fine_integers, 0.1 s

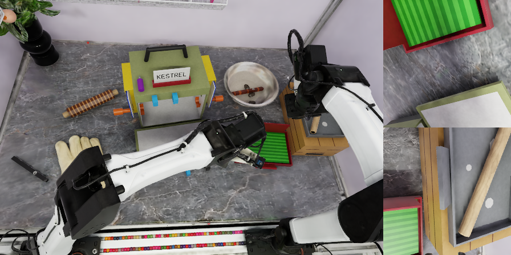R 339 -376 184, 23 -45 -86, -7 -89 45, 18. L 270 -142 104, 43 -24 -87, -77 40 -49, 19. Camera 12 22 734, 44 -10 -89, -5 -99 9
33867,-37572,18357,26533,-231,3313,1823,26981,-14243,10360,-14539,24083,-6449,1927

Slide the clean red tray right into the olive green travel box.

34036,-37377,21154,27005,-519,6396,1824,25275,-19122,10269,-15161,22924,-8431,1808
